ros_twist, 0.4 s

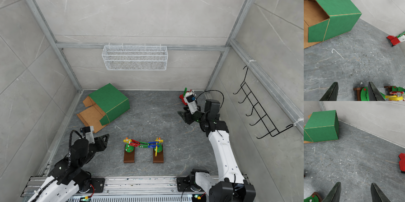R 324 -235 263, 69 55 -48, 60 -80 -5, 44. L 214 207 162, 84 -34 -42, -8 -85 52, 46. Camera -124 -42 876, 65 -2 -76, -1 -100 2

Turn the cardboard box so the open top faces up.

right_twist: {linear: {x: 0.068, y: -0.047, z: 0.033}, angular: {x: 0.05, y: -0.07, z: 0.13}}
right_gripper: {position: 0.040}
left_twist: {linear: {x: 0.068, y: 0.066, z: -0.008}, angular: {x: -0.35, y: 0.00, z: 0.12}}
left_gripper: {position: 0.046}
